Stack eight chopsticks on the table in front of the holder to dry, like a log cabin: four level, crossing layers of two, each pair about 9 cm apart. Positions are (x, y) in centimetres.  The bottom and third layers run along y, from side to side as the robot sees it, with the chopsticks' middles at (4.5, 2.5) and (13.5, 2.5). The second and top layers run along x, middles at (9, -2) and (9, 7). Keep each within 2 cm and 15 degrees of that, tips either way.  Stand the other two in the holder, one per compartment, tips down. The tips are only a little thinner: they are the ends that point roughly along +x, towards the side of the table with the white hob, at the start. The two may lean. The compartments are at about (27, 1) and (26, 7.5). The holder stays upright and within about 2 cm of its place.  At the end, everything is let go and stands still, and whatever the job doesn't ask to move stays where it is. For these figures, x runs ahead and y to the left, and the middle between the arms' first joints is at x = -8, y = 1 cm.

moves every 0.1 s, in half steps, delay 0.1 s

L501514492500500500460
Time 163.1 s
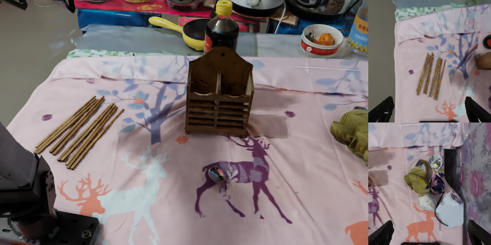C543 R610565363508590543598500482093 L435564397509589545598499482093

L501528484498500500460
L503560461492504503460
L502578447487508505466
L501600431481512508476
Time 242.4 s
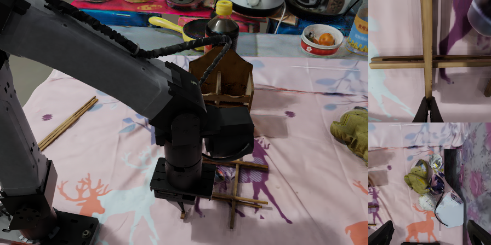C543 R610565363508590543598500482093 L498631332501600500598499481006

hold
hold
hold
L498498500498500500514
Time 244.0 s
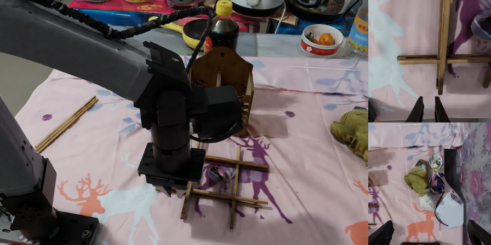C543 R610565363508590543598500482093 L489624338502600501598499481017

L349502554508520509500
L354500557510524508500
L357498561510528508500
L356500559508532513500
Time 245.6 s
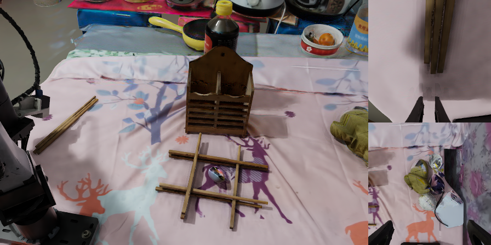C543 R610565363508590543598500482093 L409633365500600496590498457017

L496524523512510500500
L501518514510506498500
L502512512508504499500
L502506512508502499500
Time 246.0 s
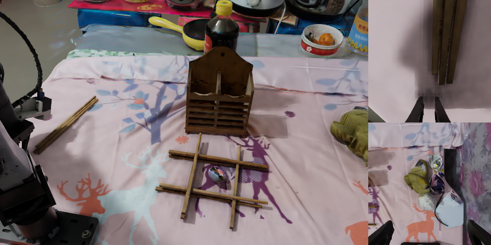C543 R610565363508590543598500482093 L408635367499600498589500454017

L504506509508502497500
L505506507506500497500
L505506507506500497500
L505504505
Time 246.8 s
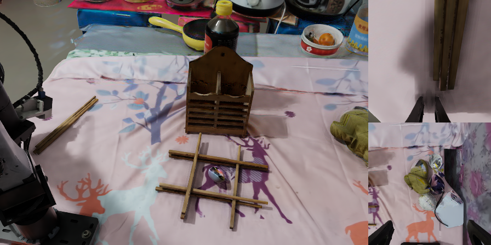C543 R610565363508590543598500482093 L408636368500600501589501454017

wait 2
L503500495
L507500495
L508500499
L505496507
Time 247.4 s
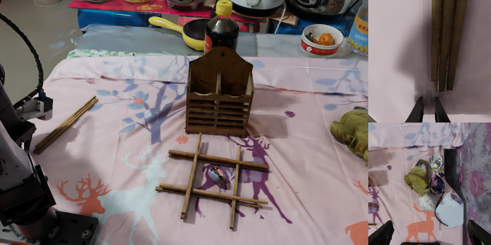C543 R610565363508590543598500482093 L409636367500600501589500454017

L506496509
L508496513
L509496517
L508496519
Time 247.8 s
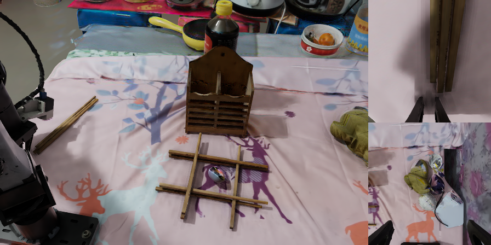C543 R610565363508590543598500482093 L410636368500600501589500454017

L506496519
L506496521
L506496523
L508496523
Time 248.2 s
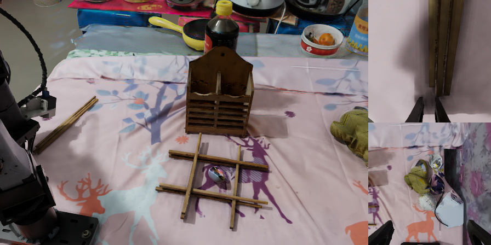C543 R610565363508590543598500482093 L410636369500600500589500454017

L508496523
L508496523
L507496525
L507496525
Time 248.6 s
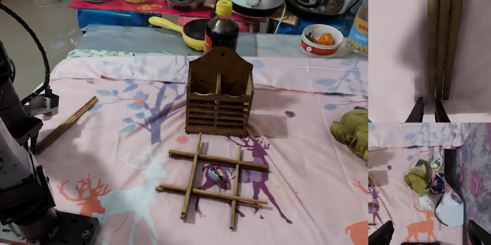C543 R610565363508590543598500482093 L411636371500600500589500454017

L509496525
L509496525
L509496529
L512496530
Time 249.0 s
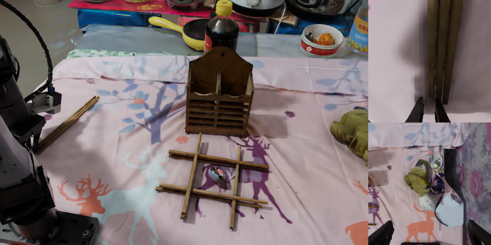C543 R610565363508590543598500482093 L412636373500600500589500454017

L515496538
L518496541
L519498545
L518498543
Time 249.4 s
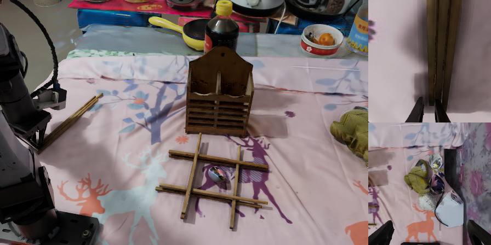C543 R610565363508590543598500482093 L415636377500600499588500453017

L512498532
L508498523
L505498515
L505498515
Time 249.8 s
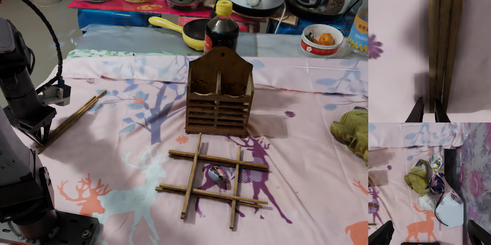C543 R610565363508590543598500482093 L416636379500600500589500454017

L505498515
L505498515
L504498511
L501498508
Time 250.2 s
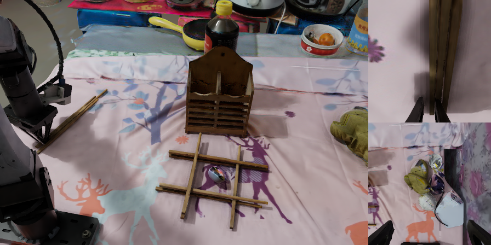C543 R610565363508590543598500482093 L416636380500600500589500454017

L499498504
L499498504
hold
hold
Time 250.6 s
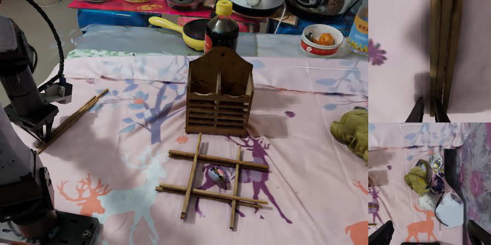C543 R610565363508590543598500482093 L416636381500600501589501454017

hold
hold
L500498500500500500491
L500498500500500500491
hold
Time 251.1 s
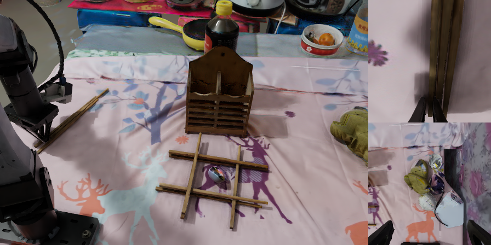C543 R610565363508590543598500482093 L416636381500600501589501454007

hold
hold
hold
hold
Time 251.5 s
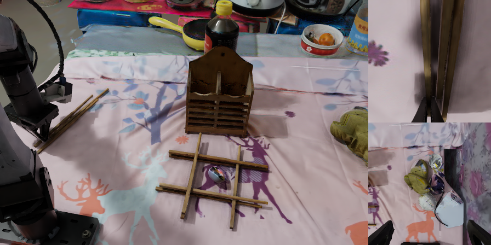C543 R610565363508590543598500482093 L416636381500600501589501454007

hold
L500500498500500500493
L500500498500500500493
L500500498500500500495
L500500498500500500495
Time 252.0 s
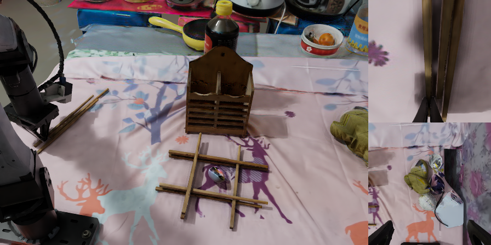C543 R610565363508590543598500482093 L416636381500600501589501454006

L500500498500500500495
L500480498
L500462498
L517440483504500499495
L534426465508500501495
L573438432508498499495
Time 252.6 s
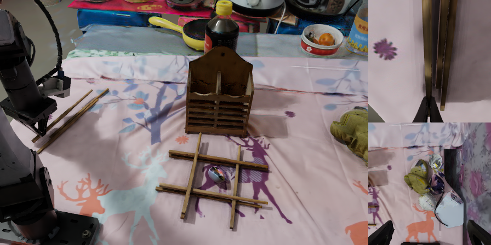C543 R610565363508590543598500482093 L418628381499600505589503454006

L602458404505496495495
L625488383497492492495
L629502383490486492495
L626506389489480494495
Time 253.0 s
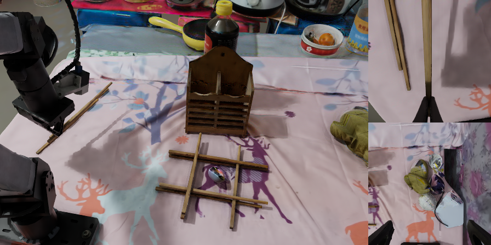C543 R610565363508590543598500482093 L438621368501599512585505448005

L618506393485472497495
L613504394486466499495
L608504401488460500495
L609502409492456499495
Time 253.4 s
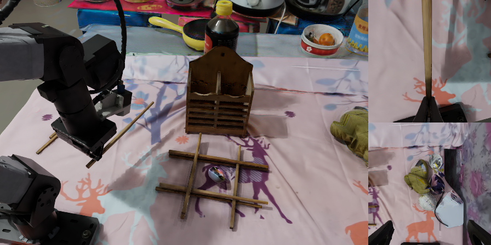C543 R610565363508590543598500482093 L461621350506600505583498444006

L615498420495454497495
L631494437501454492495
L645490451506456487495
L659490469508460486495
